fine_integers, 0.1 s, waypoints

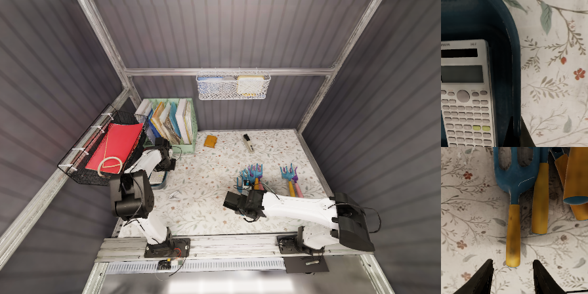R 156 -59 75, 33 -5 -94, -12 -99 1, 43. L 384 366 68, 22 13 -97, -1 -99 -13, 2. Camera -50 59 796, 63 -1 -78, -2 -100 -1
15603,-5910,7527,30657,-1867,5230,4281,38359,36576,6786,-29905,364,-3331,185

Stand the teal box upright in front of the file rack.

15642,-5815,7666,30646,-1909,5253,4169,38894,36983,6782,-29816,444,-3714,0
